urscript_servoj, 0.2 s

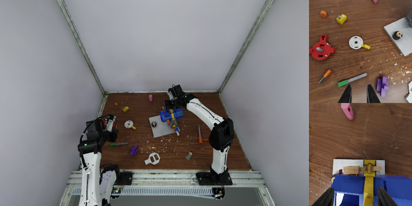R joints 30 113 105 -47 -1 19, 438 -41 191, 47 31 -83, 26 -94 -20, 64. L joints 14 44 53 -59 19 19, 221 305 223, 66 -17 -73, -23 -97 2, 23. Camera -130 49 910, 64 2 -77, 0 -100 -2
servoj([0.5206, 1.9639, 1.8307, -0.8246, -0.0236, 0.3259]) # right
rq_move(83) # right
servoj([0.2432, 0.7760, 0.9273, -1.0366, 0.3281, 0.3347]) # left
rq_move(192) # left

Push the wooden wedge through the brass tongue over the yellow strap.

servoj([0.5245, 1.9955, 1.8376, -0.7889, -0.0044, 0.3290]) # right
rq_move(81) # right
servoj([0.2222, 0.7711, 0.9309, -0.9498, 0.3583, 0.3252]) # left
rq_move(195) # left
